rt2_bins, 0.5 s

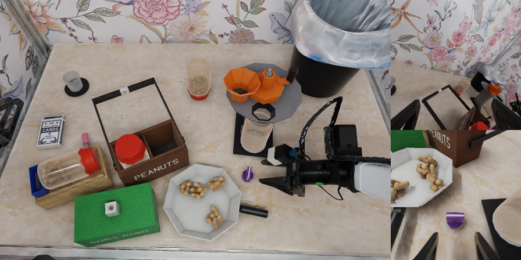R 268 -158 55, 18 84 -51, 98 -20 2, 47. L 323 392 261, 86 -51 7, -46 -70 55, 92. Camera 3 -1 710, 51 3 -86, 3 -100 -2

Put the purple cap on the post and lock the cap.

0 129 130 126 128 128 128 127 128 128 128 128 128 128 10
